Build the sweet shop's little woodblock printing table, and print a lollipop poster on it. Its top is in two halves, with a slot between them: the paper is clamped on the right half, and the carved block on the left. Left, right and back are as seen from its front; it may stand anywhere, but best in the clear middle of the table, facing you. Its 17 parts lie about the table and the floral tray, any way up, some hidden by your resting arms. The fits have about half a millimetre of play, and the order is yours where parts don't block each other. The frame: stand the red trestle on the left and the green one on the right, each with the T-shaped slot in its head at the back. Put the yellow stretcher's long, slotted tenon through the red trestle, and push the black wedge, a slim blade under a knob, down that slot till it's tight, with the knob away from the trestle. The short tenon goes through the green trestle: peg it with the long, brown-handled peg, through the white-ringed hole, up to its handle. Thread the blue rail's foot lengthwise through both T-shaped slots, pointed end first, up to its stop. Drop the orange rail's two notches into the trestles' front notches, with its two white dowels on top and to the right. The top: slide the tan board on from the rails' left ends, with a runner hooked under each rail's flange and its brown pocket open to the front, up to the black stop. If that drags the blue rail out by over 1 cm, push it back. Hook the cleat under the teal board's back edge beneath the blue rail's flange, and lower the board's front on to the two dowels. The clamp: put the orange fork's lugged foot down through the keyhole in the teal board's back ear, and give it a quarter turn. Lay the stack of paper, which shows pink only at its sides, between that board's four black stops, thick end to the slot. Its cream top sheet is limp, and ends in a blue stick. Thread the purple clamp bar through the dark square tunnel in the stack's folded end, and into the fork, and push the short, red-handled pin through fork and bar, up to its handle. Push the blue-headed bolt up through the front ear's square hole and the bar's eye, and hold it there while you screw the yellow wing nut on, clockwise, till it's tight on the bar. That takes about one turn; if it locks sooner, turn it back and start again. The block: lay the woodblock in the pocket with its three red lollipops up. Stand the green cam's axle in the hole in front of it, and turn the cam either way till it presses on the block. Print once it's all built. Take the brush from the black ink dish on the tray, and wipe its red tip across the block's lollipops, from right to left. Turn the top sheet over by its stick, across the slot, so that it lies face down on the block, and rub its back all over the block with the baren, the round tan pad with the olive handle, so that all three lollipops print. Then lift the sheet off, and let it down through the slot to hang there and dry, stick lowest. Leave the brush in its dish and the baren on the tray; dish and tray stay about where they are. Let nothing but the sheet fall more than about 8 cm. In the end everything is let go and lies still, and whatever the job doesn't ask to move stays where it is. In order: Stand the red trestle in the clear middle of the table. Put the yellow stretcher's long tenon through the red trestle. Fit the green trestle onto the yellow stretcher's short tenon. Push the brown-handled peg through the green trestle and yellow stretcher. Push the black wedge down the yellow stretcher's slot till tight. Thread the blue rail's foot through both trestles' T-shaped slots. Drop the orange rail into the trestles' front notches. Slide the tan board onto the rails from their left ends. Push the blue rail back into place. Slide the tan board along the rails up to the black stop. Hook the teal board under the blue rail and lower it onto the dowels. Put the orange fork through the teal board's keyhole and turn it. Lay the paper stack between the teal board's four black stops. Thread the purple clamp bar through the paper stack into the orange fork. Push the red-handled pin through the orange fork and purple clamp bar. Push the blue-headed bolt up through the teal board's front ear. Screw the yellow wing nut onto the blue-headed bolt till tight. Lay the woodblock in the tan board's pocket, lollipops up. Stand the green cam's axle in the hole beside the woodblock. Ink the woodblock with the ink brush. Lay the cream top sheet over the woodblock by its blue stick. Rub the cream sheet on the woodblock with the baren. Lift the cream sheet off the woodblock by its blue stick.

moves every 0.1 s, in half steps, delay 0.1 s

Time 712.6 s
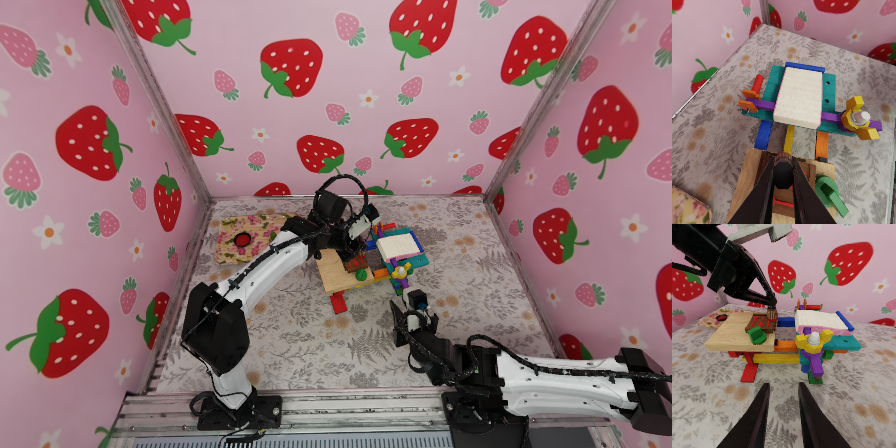C550 R539672332471526592595499530032 L521666370564570532545500411017

L490528502496496505490
L492528501496498505490
L492526501496498505490
L493526502495498506490
L496526499495498506490
L496526499495498506490
